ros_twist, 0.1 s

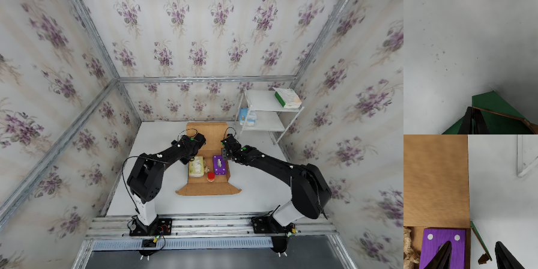R 364 -113 105, 59 2 -81, 2 -100 -1, 53. L 348 161 81, 31 34 -89, 79 -61 4, 3. Camera -56 59 788, 64 -1 -77, -2 -100 1

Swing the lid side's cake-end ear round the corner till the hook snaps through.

right_twist: {linear: {x: 0.003, y: -0.003, z: -0.006}, angular: {x: 0.00, y: 0.00, z: 0.00}}
right_gripper: {position: 0.054}
left_twist: {linear: {x: 0.000, y: 0.000, z: 0.000}, angular: {x: 0.00, y: 0.00, z: 0.00}}
left_gripper: {position: 0.000}
